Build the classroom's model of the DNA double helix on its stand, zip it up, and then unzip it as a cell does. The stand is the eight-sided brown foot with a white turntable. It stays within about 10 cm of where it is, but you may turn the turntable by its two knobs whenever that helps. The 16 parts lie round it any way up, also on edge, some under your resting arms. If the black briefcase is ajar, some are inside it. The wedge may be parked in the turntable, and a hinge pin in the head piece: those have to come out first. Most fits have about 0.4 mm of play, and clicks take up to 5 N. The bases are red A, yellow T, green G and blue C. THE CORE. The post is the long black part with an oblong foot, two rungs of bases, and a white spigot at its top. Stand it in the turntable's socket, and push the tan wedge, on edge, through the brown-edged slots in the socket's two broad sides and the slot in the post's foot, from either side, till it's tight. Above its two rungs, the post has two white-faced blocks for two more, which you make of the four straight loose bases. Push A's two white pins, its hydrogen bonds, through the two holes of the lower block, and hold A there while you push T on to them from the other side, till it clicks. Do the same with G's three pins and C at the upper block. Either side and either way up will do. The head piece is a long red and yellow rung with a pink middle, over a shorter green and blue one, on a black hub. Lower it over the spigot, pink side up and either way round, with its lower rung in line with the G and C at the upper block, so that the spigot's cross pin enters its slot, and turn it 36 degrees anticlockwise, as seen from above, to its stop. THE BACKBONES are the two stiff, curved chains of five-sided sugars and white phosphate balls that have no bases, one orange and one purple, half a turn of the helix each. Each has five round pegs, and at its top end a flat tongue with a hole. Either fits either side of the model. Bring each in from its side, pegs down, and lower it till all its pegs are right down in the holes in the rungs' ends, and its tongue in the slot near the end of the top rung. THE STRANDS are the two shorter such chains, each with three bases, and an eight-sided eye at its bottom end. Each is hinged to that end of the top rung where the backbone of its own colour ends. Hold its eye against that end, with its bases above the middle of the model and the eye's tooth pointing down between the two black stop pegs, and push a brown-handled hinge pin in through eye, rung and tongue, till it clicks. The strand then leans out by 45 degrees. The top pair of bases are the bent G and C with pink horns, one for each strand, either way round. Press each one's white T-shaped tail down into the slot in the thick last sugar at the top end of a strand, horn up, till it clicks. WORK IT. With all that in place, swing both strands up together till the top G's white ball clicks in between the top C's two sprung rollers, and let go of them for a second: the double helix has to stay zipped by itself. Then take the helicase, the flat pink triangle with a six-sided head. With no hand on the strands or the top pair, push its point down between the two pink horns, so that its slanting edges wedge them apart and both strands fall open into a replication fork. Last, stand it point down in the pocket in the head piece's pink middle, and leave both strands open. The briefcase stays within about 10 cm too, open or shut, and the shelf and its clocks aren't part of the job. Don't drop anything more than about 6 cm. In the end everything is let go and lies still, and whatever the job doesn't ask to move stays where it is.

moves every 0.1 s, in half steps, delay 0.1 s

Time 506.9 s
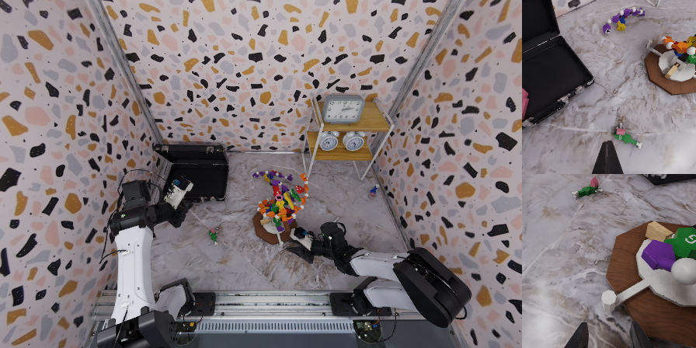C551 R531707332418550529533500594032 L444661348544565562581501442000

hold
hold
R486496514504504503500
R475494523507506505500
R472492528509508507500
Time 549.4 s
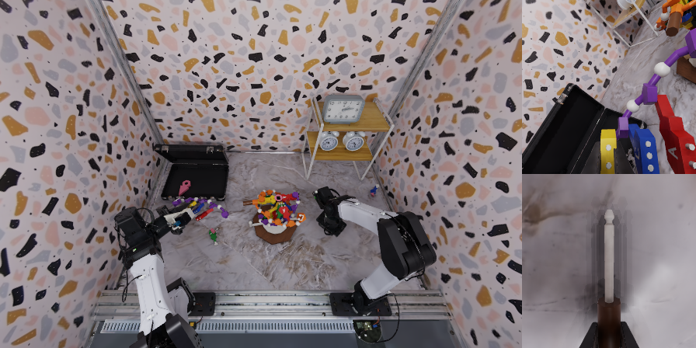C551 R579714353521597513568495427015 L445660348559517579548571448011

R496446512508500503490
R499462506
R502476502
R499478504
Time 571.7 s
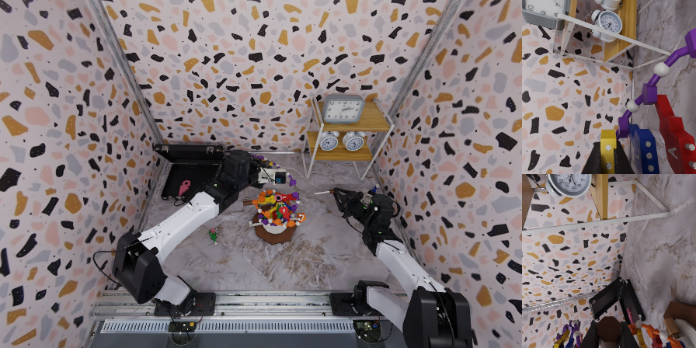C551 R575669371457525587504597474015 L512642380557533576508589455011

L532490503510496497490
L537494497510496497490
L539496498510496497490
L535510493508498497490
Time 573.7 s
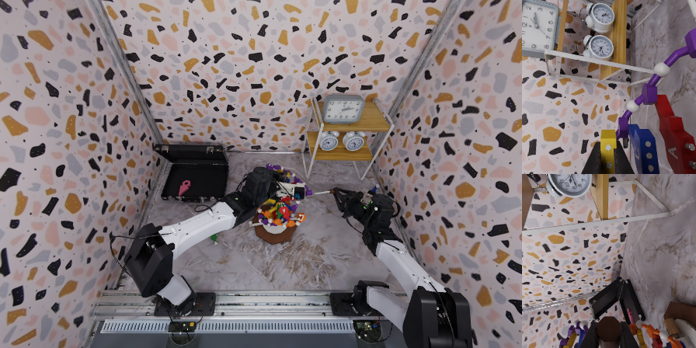C551 R575669371457525587504597474015 L526650374559528576506592461011

L496514501
L498508502
hold
hold
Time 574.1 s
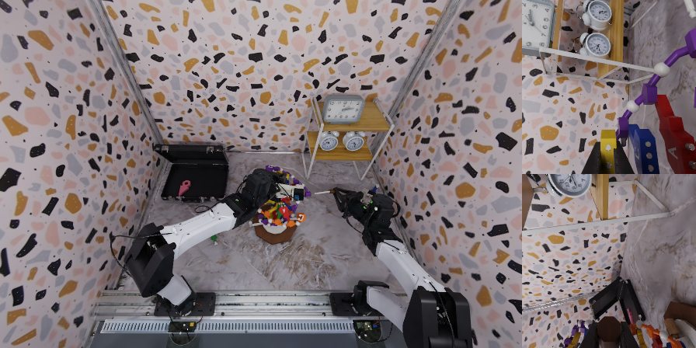C551 R575669371457525587504597474015 L526652374558529576506592461011

hold
hold
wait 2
R494498497502504500509
R488496496502508500500
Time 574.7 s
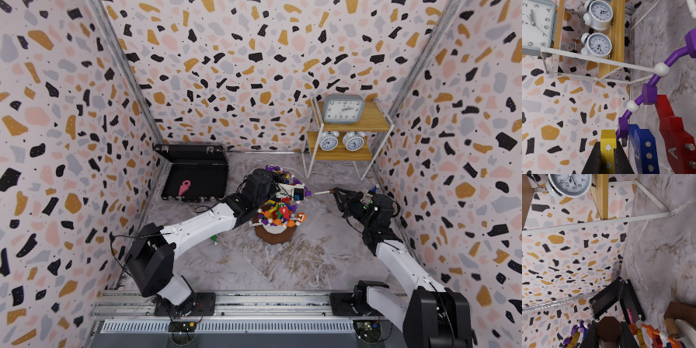C551 R575669372457524587504597475015 L526651374558528576506592461011

R488496496502508500500
R489498494500506500500
R492502497
R492506497
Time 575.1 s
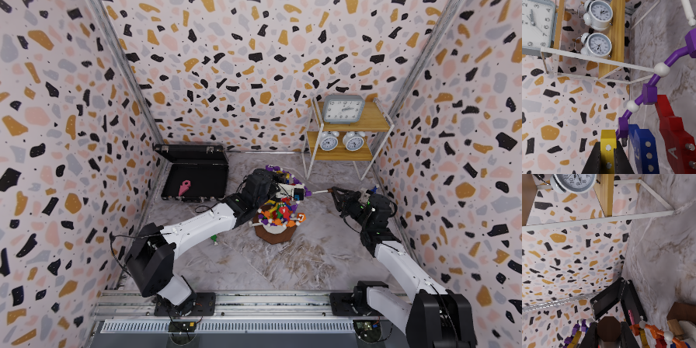C551 R573667371458523588504597476016 L526651374558528576506592461011

R494506497
R501504496
R503504496
R501504496
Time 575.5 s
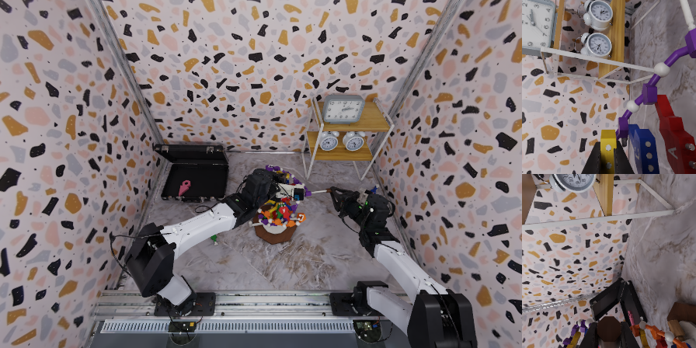C551 R572667372458524588504597476016 L526651374558528576506592461011

R501504496
R501504496
R501506496
R499508496
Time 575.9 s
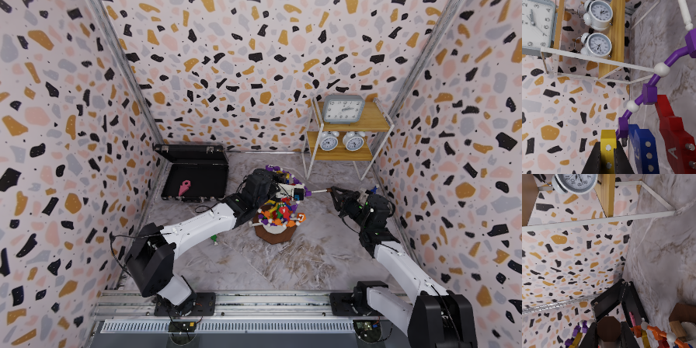C551 R572667372459523588503597476016 L526651374558528576506592461011

R499510496
R499510496
R500510498
R500510498
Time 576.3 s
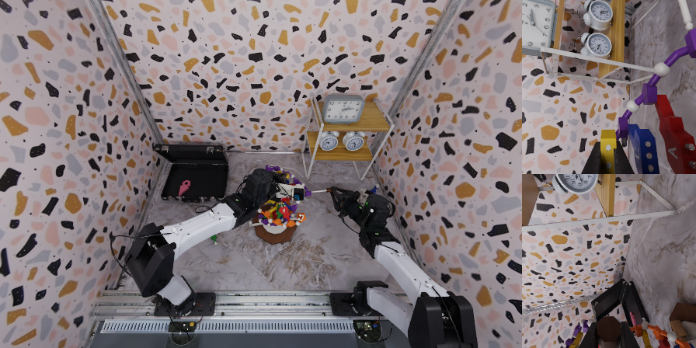C551 R572667371459523588503597476016 L526651374558528576506592461011

R500508498
R500506500
hold
hold
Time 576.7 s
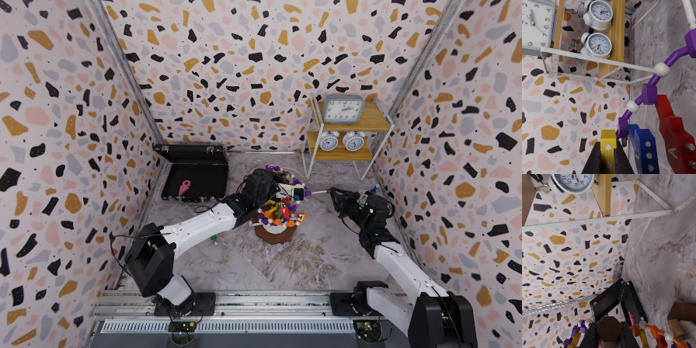C551 R572668371459524588503597475016 L526651374558529576506592461011

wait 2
R498500502502498500500
R496502501
R492504501500496500500
R490500501
R488494500
R488492500
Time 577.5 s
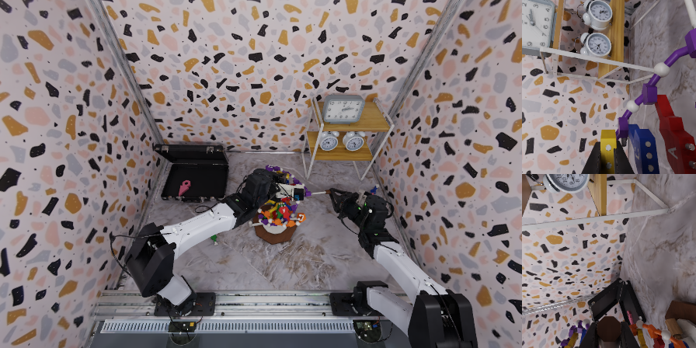C551 R572669371459525588504596474016 L526652374558529576506592461011

R490492503502496500500
R490492503
R490492503
R490492503502496502500 L500496500
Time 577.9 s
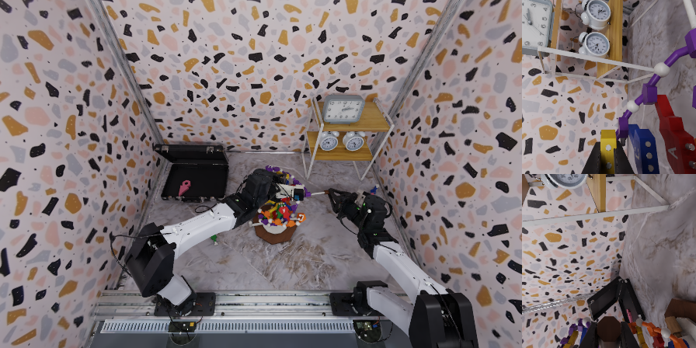C551 R570669371458526587504596474016 L526652374558530576505592460011

R490490503 L500494500
R490490503 L500494500
R492490503 L500494500
R493490503 L500494500
